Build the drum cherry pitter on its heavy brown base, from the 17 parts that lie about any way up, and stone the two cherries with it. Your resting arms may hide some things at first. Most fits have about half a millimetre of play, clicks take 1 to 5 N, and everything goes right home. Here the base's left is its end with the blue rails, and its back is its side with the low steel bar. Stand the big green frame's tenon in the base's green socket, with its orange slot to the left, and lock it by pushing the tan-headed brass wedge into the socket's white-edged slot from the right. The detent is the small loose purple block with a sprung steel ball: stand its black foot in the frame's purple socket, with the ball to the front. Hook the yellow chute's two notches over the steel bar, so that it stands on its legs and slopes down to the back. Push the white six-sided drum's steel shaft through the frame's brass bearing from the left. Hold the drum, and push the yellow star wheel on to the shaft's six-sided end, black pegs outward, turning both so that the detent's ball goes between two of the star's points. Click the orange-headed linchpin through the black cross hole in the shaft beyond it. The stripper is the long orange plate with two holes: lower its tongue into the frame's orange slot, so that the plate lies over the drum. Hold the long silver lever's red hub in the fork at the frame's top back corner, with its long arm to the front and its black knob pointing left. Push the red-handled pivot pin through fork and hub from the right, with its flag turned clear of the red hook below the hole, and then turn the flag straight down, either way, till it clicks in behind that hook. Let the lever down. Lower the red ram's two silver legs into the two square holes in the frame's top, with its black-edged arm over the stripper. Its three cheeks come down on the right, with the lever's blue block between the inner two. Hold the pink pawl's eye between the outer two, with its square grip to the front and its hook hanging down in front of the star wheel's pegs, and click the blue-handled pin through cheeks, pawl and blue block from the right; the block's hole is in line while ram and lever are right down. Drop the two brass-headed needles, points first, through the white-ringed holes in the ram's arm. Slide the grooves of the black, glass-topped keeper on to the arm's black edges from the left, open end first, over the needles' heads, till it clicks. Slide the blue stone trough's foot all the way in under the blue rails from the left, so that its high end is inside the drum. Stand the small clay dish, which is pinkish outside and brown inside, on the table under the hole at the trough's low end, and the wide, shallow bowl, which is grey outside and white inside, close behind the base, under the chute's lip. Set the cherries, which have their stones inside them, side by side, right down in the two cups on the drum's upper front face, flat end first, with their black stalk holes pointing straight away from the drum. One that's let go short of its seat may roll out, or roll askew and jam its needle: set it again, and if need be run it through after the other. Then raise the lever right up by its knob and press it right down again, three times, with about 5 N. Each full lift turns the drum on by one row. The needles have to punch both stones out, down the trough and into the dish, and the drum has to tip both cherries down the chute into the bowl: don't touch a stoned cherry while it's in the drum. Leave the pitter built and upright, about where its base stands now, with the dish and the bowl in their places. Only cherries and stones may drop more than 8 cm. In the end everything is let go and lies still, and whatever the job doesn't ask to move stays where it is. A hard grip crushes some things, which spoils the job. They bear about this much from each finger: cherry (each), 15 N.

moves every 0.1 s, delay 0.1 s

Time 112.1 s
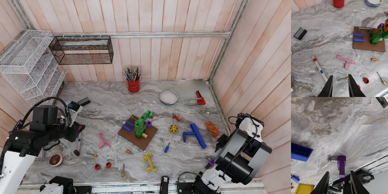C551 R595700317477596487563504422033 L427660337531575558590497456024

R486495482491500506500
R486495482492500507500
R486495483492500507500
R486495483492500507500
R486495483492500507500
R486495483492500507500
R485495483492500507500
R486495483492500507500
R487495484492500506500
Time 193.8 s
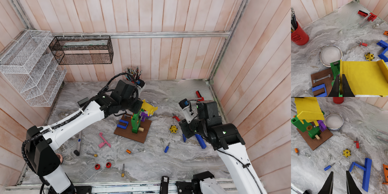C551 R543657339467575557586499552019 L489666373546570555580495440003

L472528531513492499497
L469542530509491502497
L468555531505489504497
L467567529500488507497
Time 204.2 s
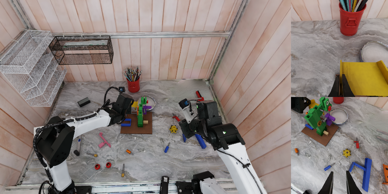C551 R543657339467575557586499552019 L466690390502561579600499499003

L492524495495499505497
L492525494495499506497
L492525494495499506497
L491525494495499506497
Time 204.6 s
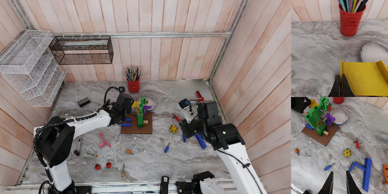C551 R543657339467575557586499552019 L466690390502561579600499499003

L492525494495499506497
L492525494495499506497
L491524494495499506497
L491524494494499506497
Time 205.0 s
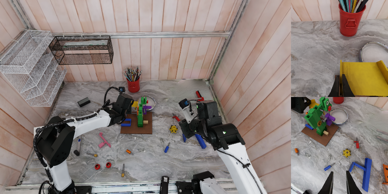C551 R543657339467575557586499552019 L466690390502560580600498499003

L491525494494499506497
L491524494494499506497
L491524494494499506497
L492524494494499506497
L492524494494499506497
L492524494494499506497
L491524494494499506497
L491524494494499506497
L492523494495499506497
L492520494495499505497
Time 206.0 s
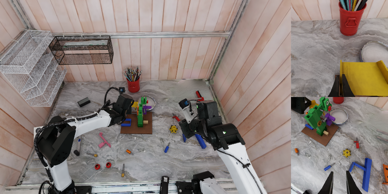C551 R543657339467575557586499552019 L466691390502561579600499499003

L492520494495499505497
L492519494495499505497
L492519494495499505497
L492519494495499505497
L492519495495499505497
L492519495495499505497
L493517495496499505497
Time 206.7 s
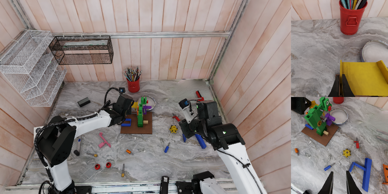C551 R543657339467575557586499552019 L466692390501562579600500499003

L493514495496499504497
L494513496497499504497
L494512496497499504497
L494512496497499504497
L494512496497499503497
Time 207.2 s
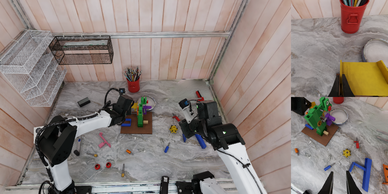C551 R543657339467575557586499552019 L466693390500562578600501499003

L495513496497499503497
L495512496497500503497
L495512496497500503497
L495512496497500503497
L495511497497500503497
L496510497497500503497
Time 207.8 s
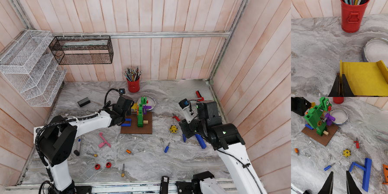C551 R543657339467575557586499552019 L465693389500563578600501499003

L496510497497500503497
L496510497497499503497
L496510497497500503497
L496510497497500503497
L496510497497500503497
L496510497497500503497
L496510497497500503497
L496510497497500503497
L496510497497500503497
L496509498498500503497
L497507498
L497504499
L497502499
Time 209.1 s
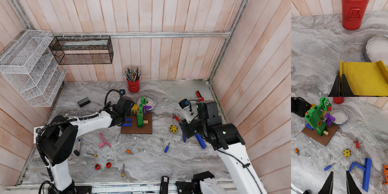C551 R543657339467575557586499552019 L465695389499564577600502499003

L498502499
L498502499
L498502500
L498501500
L498504500
L498507499
L498508499
L499509500
L500508502
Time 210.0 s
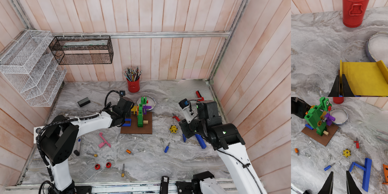C551 R543657339467575557586499552019 L464698388498565576600504499003

L501504502
L500504501
L500505500
L500504500
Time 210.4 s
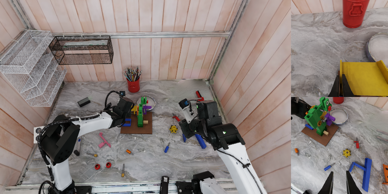C551 R543657339467575557586499552019 L464698388498564577600503500003

L500504500
L500504500
L500505499
L500504499
L500504499
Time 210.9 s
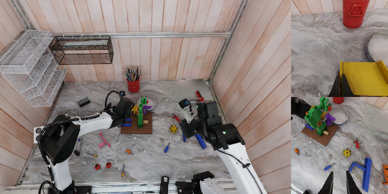C551 R543657339467575557586499552019 L464698389498564577600503500003

L500504499
L500504499
L500504499
L500504499
L500504499
L500504499
L500504498
L499504498
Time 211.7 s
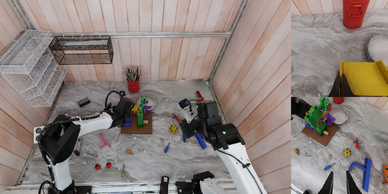C551 R543657339467575557586499552019 L465698389498563577600503500003

L499504498
L499504498
L499504498
L499504498
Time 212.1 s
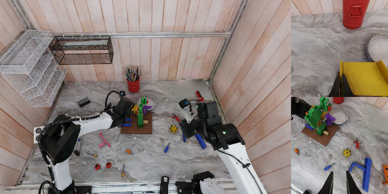C551 R543657339467575557586499552019 L465698389498563578600503500003

L499504498
L499504498
L499504498
L499504498
L499504498
L503486502502500497497
L506468506507499494497
L505471506506499495497
L504474505505499496497
L503477505504499496497
L503478504504499496497
L502480504503499497497
L501482503503499497497
L500485503502499498497
L499488502501499498497
L498491501500499499497
L497492501
L496495500499499499497
L496498499498499500497
L495500498
L496500498
L496500498
L496500498
L496500498
L496500498
L496500498
L496500498
L496500498
L497499498
L498499498
L498499499
L498499499
